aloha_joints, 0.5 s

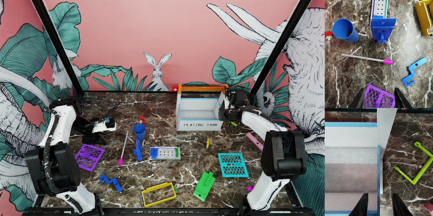R joints 2 103 73 -24 2 2, 461 -290 125, 59 -1 -81, 0 -100 1, 35. L joints 15 93 81 -83 29 101, 279 289 184, 4 -50 -87, -100 -8 0, 41. Camera -136 48 887, 64 -1 -76, 0 -100 1
[0.259, 1.620, 1.405, -1.441, 0.514, 1.766, 0.44, 0.040, 1.791, 1.274, -0.418, 0.031, 0.029, 0.38]

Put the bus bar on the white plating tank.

[0.259, 1.620, 1.403, -1.439, 0.514, 1.766, 0.44, 0.039, 1.864, 1.294, -0.326, 0.031, 0.028, 0.37]
